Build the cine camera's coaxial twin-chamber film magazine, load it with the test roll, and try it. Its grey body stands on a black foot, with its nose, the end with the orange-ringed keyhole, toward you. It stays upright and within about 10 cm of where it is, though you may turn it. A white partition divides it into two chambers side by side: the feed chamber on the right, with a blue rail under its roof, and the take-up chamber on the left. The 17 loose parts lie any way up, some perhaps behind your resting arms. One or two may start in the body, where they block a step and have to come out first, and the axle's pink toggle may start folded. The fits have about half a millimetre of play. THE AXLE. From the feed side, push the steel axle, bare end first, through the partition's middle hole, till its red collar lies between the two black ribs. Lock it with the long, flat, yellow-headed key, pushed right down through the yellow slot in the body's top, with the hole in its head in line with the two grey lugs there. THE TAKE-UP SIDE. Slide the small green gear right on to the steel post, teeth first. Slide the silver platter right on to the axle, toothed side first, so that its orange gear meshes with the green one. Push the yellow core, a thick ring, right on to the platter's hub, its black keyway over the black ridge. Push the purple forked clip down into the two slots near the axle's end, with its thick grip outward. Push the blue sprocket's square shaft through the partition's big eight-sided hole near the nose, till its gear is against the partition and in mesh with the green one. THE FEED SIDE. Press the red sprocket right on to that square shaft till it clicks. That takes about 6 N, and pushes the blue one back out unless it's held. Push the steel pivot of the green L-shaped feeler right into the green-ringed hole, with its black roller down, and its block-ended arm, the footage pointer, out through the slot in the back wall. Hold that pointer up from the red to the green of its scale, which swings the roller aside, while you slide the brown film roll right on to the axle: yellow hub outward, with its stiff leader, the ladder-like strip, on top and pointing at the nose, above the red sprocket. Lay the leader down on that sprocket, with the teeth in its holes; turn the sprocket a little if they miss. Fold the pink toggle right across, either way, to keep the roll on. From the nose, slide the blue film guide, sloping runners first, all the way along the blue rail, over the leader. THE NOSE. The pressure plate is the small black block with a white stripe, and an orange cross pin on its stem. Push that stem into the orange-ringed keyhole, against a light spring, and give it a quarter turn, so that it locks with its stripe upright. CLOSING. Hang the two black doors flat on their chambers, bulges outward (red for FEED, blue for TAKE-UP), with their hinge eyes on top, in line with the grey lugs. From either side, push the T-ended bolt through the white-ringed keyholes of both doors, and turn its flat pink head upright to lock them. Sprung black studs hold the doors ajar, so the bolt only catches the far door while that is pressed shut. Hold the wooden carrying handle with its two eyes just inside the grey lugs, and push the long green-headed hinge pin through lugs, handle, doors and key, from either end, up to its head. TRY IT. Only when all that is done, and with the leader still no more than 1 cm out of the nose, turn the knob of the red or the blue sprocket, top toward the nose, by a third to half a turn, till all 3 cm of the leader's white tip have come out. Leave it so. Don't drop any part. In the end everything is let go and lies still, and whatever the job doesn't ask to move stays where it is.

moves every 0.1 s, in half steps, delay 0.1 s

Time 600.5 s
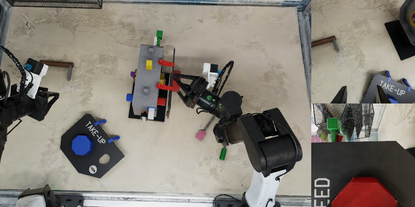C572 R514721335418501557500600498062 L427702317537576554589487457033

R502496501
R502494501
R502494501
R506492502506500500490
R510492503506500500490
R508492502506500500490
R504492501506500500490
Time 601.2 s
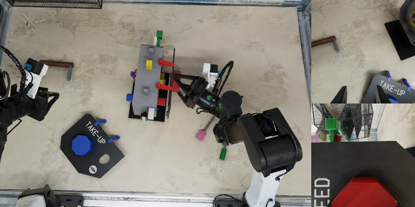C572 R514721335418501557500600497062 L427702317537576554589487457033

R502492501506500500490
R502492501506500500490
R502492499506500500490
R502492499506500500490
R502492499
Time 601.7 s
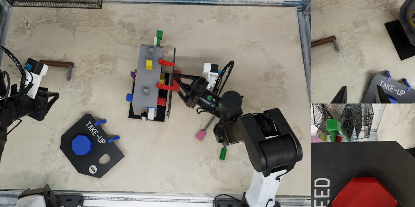C572 R514721335418501557500600499062 L427702317537576554589487457033

R502494499
hold
hold
hold
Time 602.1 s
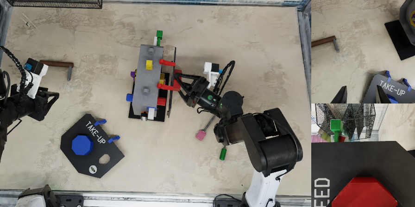C572 R514720336418500557500600501062 L427702317537576554589487457033

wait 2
R495502497
R491502495500498500490
R491502495
R493502496
R495504497
R495504497
R488504497
R484504498
R480504497
R477504500
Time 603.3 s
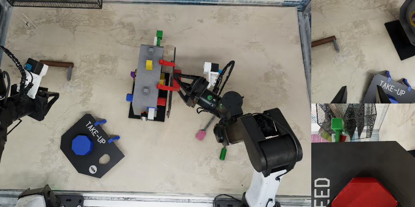C572 R513720335417499556500600501062 L427702317537576554589487457033

R485504502
R490504506
R494504507
R494504507
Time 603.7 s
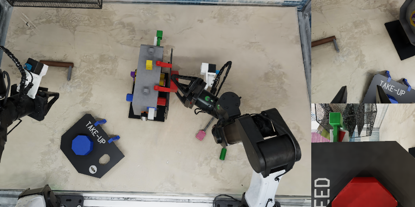C572 R512720334417499556500600501062 L427702317537576554589487457033

R494504507
R494504507
R495504505
R497508503
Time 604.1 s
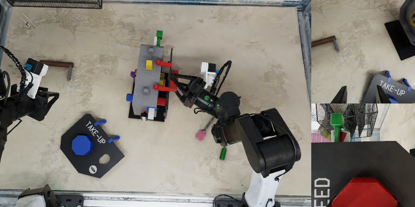C572 R511719335417499556500600502062 L427702317537576554589487457033

R498510501
R499510502
R499510502
R500510500
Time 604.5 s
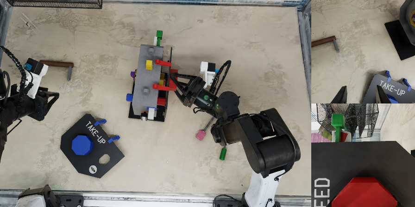C572 R511719335418499557500600502062 L427702317537576554589487457033

R500510500
R500508500
hold
hold
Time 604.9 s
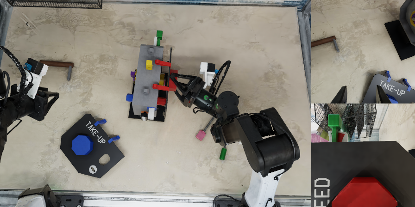C572 R511720335418500557500600501062 L427702317537576554589487457033

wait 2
R492498500
R487498501
R482498504
R484500504
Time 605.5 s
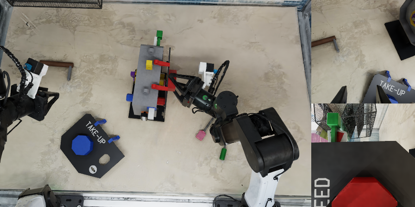C572 R509720335417499556500600501062 L427702317537576554589487457033

R491502504
R494502500
R494502500
R492502500
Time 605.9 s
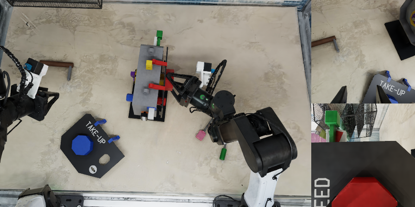C572 R508720336418500557500600501062 L427702317537576554589487457033

R489500501
R487500501
R491500502
R496500501
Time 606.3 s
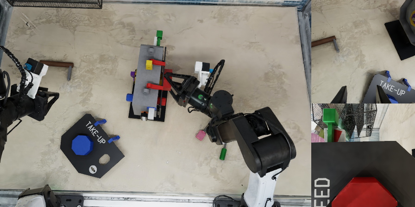C572 R507720336418500557500600501062 L427702317537576554589487457033

hold
hold
hold
R498502499498500501509
hold
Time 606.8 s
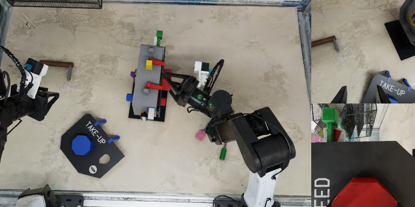C572 R507720336418500557500600501062 L427702317537576554589487457033

R498504499
R498502499
R498502501
hold
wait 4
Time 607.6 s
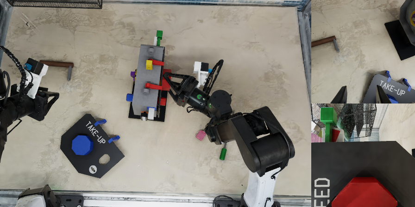C572 R506720336418500557500600501062 L427702317537576554589487457033

hold
hold
R500500500500500500514
R500500500500500500506
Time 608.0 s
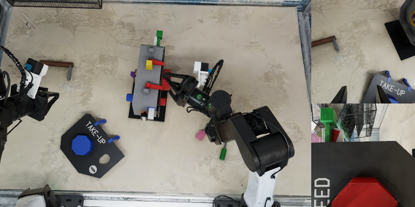C572 R506720336418499557500600500067 L427702317537576554589487457033

hold
R502504499
R502506499
R502506499
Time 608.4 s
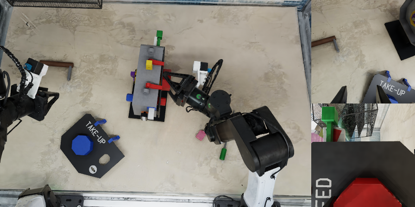C572 R506720336418499557499600501069 L427702317537576554589487457033

R502504499
R502504499
R502504499
R502504499498500499525
R502504499498500499525
R502504499498500499514
R502504499
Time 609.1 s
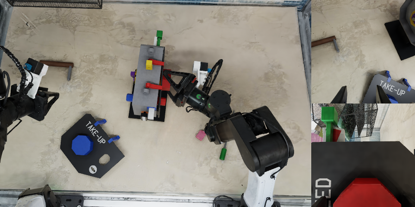C572 R506720336418499557499600501093 L427702317537576554589487457033

R502504499
R502504499
R501502498
hold
R510500494
R521502491
